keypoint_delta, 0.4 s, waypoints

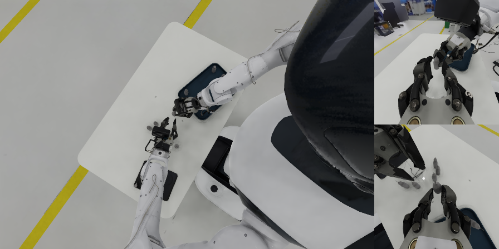R -54 854 214, -81 52 -26, -31 0 95, 19. L -71 805 166, 26 13 96, 96 3 -26, 21. Camera 972, 0 98 18, 100 0 0

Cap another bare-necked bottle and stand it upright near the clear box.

R485544473494501518507502482 L455463430492583475482584476
